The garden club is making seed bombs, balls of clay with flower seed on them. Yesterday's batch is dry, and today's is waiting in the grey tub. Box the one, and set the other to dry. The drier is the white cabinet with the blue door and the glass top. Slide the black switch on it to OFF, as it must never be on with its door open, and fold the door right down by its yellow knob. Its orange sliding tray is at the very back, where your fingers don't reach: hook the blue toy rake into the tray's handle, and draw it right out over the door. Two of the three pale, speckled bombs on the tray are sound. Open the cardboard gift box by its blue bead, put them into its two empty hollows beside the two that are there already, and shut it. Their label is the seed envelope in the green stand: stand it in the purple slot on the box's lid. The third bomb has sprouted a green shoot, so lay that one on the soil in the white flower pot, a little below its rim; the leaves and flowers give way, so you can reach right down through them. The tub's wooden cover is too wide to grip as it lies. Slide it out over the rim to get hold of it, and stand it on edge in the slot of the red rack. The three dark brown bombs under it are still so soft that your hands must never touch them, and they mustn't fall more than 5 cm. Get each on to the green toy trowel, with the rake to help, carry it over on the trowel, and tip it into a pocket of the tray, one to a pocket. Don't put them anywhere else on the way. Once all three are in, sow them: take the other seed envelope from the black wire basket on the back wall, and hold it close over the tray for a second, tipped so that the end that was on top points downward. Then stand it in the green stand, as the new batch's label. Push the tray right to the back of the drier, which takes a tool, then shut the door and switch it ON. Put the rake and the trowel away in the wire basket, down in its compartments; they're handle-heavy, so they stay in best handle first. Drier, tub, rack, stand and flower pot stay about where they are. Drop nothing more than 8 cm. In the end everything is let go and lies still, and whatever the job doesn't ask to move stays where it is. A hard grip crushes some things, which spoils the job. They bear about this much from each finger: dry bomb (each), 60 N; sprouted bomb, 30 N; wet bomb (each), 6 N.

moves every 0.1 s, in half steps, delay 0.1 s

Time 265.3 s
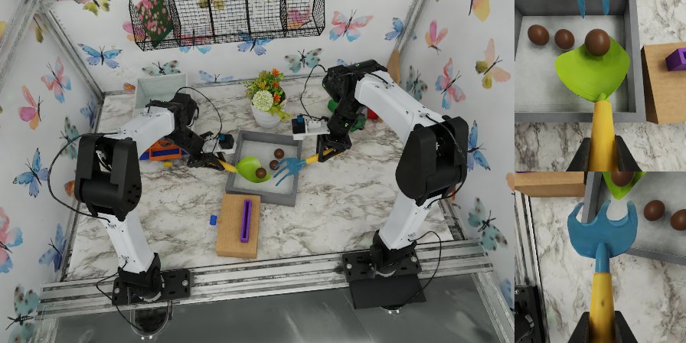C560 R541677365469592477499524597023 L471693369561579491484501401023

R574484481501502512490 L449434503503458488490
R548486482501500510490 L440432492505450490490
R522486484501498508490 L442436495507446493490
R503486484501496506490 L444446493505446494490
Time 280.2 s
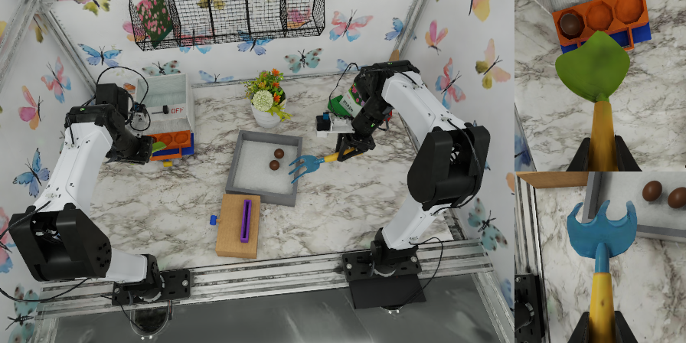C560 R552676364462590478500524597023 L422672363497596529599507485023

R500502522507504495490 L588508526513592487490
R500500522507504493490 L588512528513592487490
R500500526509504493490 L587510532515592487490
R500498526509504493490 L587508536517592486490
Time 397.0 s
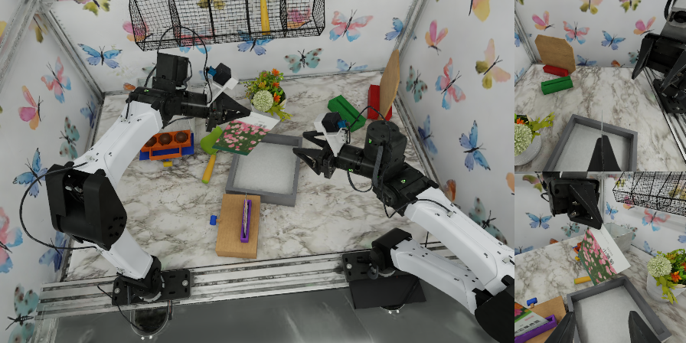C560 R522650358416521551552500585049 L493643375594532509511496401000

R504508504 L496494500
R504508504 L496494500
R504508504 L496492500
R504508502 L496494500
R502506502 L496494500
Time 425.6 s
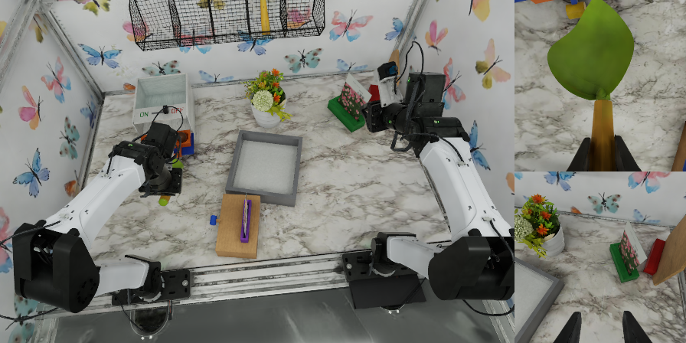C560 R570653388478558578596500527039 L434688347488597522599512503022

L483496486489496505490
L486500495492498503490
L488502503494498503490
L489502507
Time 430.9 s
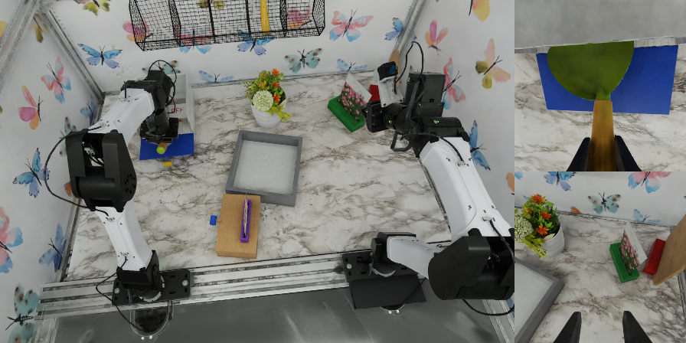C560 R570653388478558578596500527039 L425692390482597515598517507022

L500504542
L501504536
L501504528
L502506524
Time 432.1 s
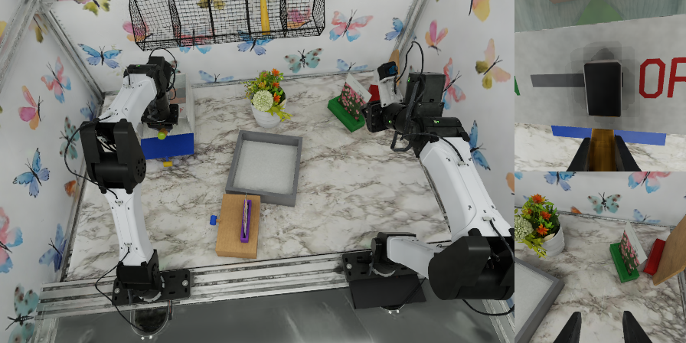C560 R570653388478558578596500527039 L423692402482597514598517507022

L504508516
L505508514
L505508514504500496490
L505508514504500496490
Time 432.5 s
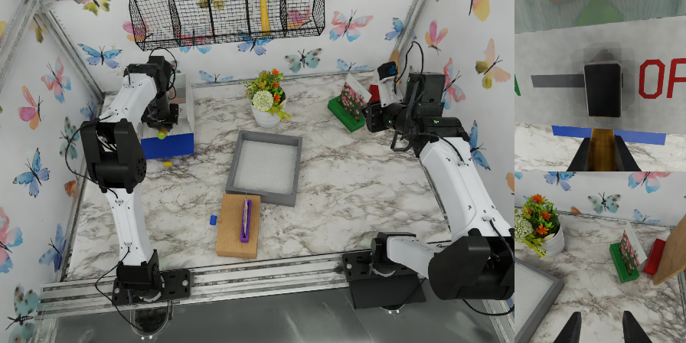C560 R570653388478558578596500527039 L423692402482597513598517507022

L505508514504500496490
L505508514504500496490
L505508514504500496490
L505508514504500496490
L505508514504500496490
L505504507510500497490
L506500499514500497490
L508498483516498498490
L509492469514498499490
L513486447510498499490
L515480425506498499490
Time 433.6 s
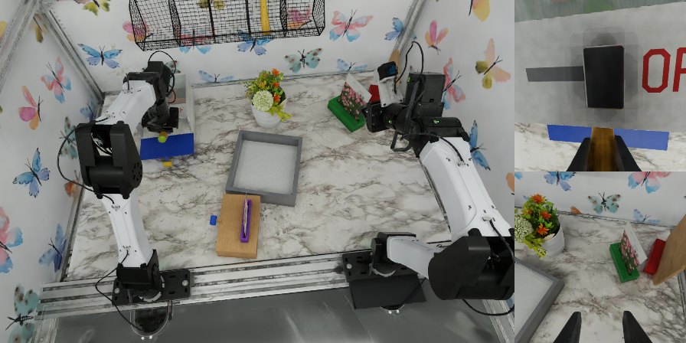C560 R570653388478558578596500527039 L423694401482596520598516508022

L515476401
L518474391
L520472391
L518472395
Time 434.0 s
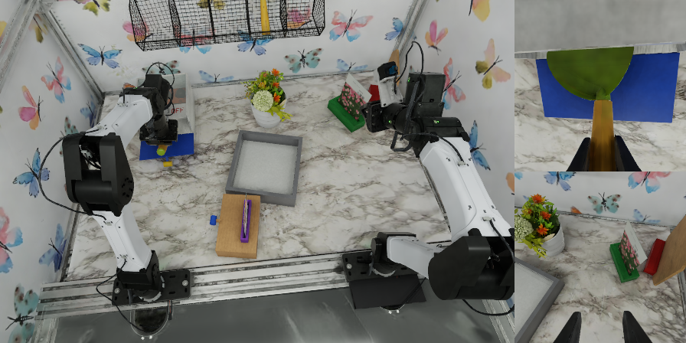C560 R570653388478558578596500527039 L424694388483596521598515508022

L514468393506496503490
L513468387508496503490
L511442385522496506490
L506418388533496509490
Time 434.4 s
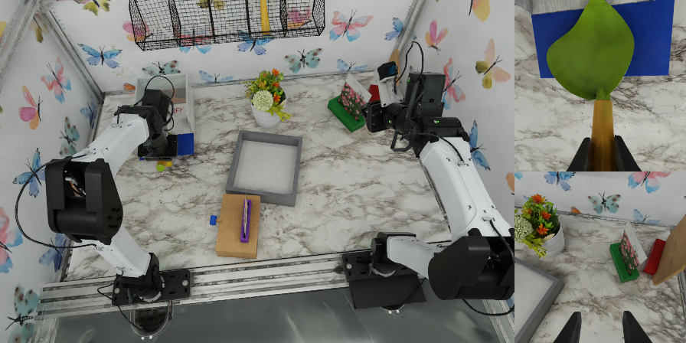C560 R570653388478558578596500527039 L427690373484596524599514508022

L501382442553496511490
L495360493565496514490
L492358539569496514490
L492358560571496515490
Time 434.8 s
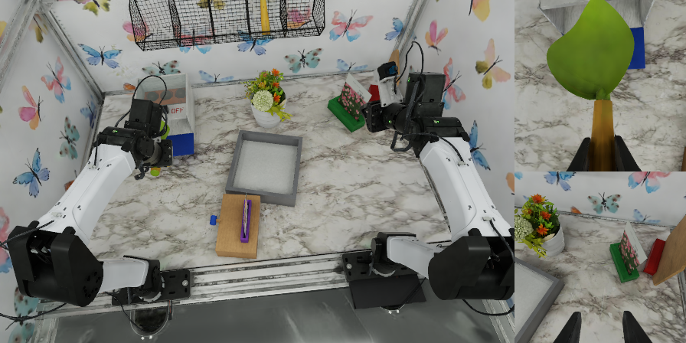C560 R570653388478558578596500527039 L429673366482585549598515511022

L493348576575498513490
L494330582581500514490
L494326586583500512490
L496328586583500512490
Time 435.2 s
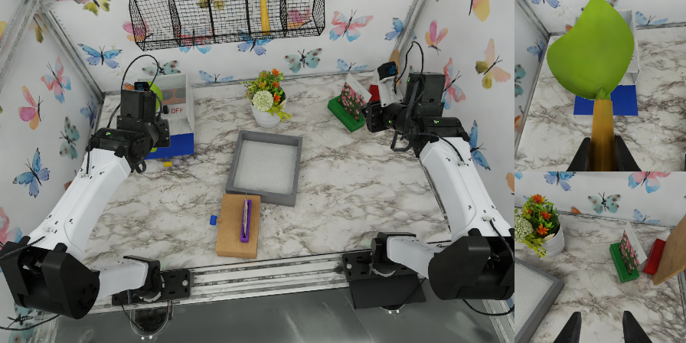C560 R570653388478558578596500527039 L429656378478564574598515516022

L496340586579500511490
L496350586575500511490
L492366588571498511490
L488372585570498508490
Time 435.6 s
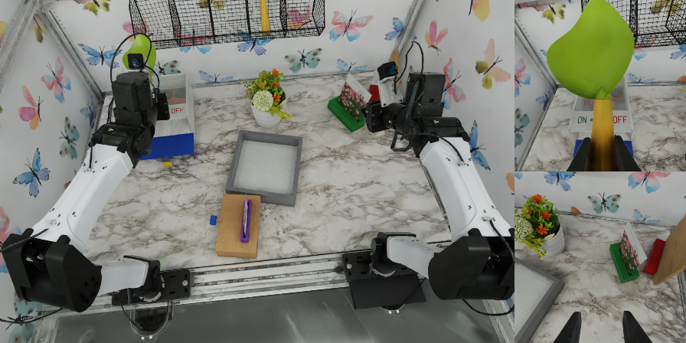C560 R570653388478558578596500527039 L430639393478536591597514518022

L488372585570498508490
L490368583570498507490
L494366584572500507490
L496366584572502507490
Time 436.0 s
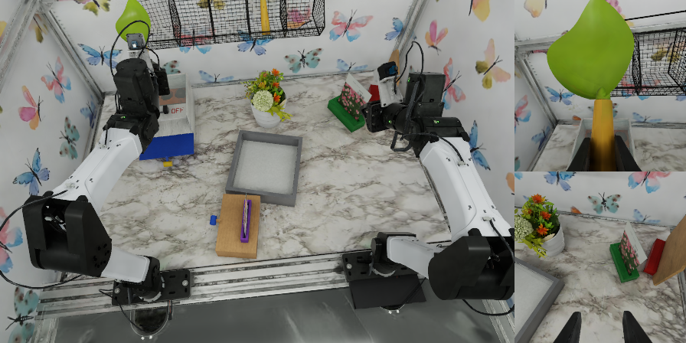C560 R570653388478558578596500527039 L428630410476511596597513523022

L493388592564502508490
L493410600554502507490
L496430560538502506490
L502440518526502504490
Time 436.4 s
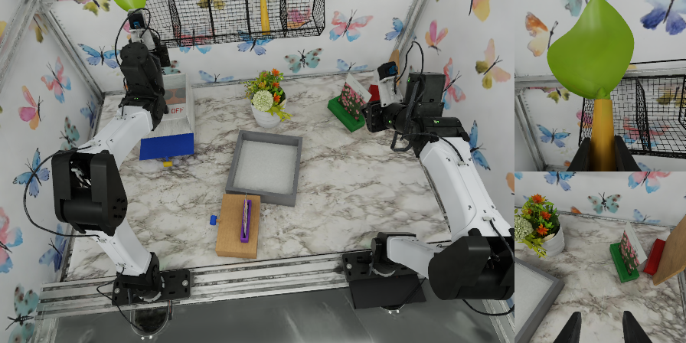C560 R570653388478558578596500527039 L426622429475487596596510526022

L505442484520502502490
L506438478518502502490
L506446478514502501490
L506452480512502501490
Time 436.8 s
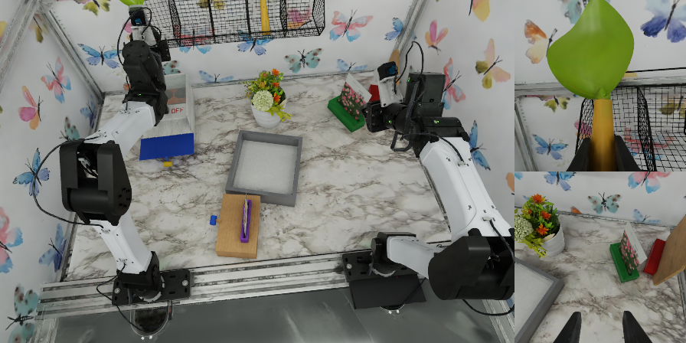C560 R570653388478558578596500527039 L426621432475483595596510526022

L506454480512502501490
L506454480512502499490
L506454480510502501490
L506456482510502501490
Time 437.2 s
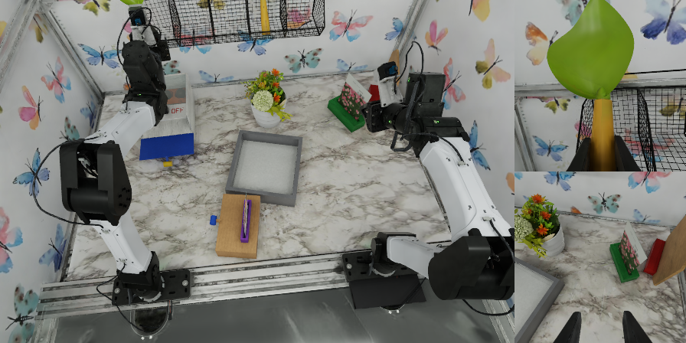C560 R570653388478558578596500527039 L426621432475482595596510527022

L506458482510502501490
L506456482510502501490
L506456482510502499490
L506456482510502499490
L506458482510502499490
L506458482510502501490
L506460482510502501490
L506460482510502501490
L506460482510502499490
L506460482508502499490
L506462482508502501490
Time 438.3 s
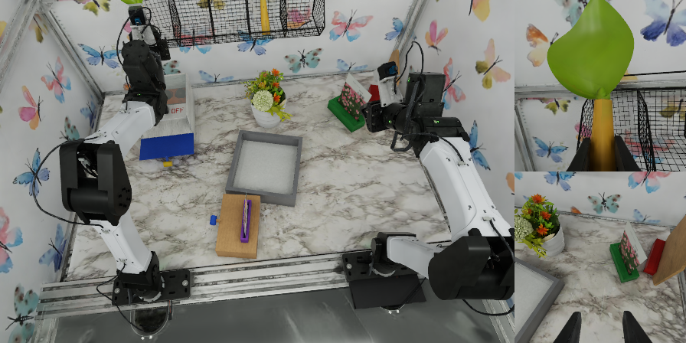C560 R570653388478558578596500527039 L426620432475481595596510527022

L506462482508502501490
L506460482508502499490
L506462482508502499490
L506462482508502501490
L509470511504506500490
L510478539500512500490
L510482539500512500490
L507504551494512499490
L507514559490512499490
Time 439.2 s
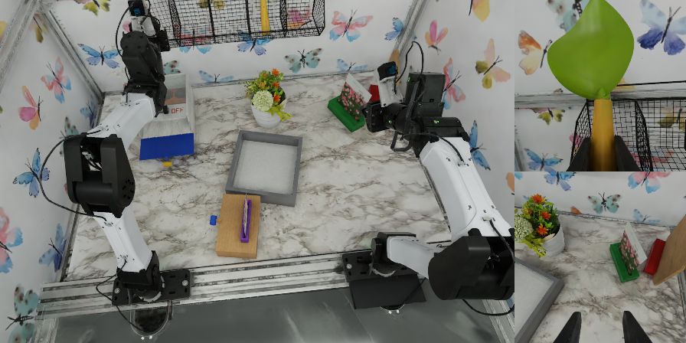C560 R570653388478558578596500527039 L426617438479479595597510524022

L505504571492512497490
L505502573492512497490
L506500545492510495490
L504500539496508496490
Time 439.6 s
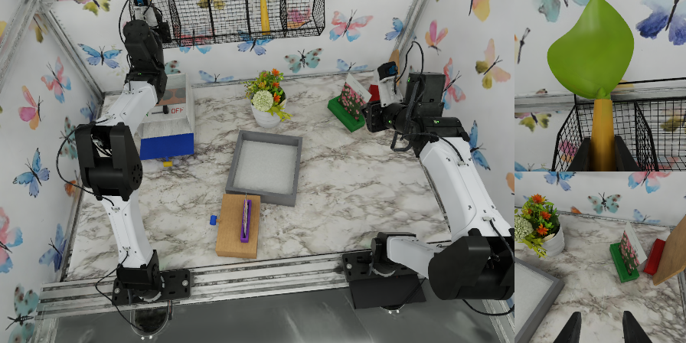C560 R570653388478558578596500527039 L425620450482482597597511520022

L505498537498508496490
L503492530502506496490
L502506520502504496490
L501514510502504496490
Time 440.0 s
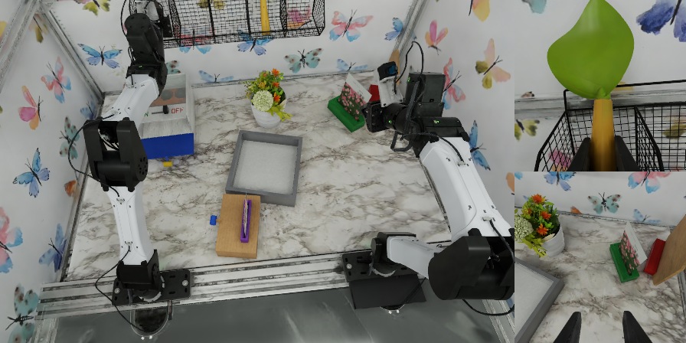C560 R570653388478558578596500527039 L425621457485482597598510517022

L504502504504504496490
L504498500506502497490
L503492494506502497490
L503490492506502497490
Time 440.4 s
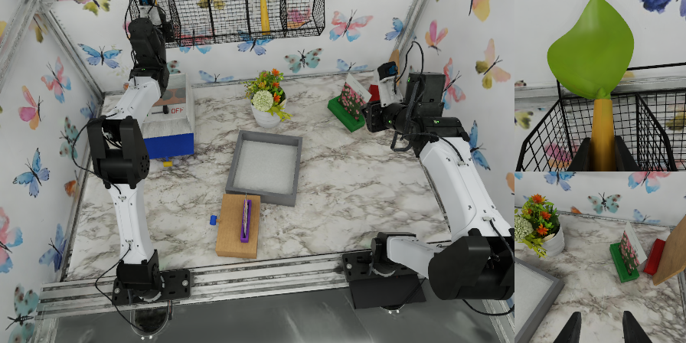C560 R570653388478558578596500527039 L425626459485484598598511517022

L503496492
L503506494
L503514494500502498490
L502514496
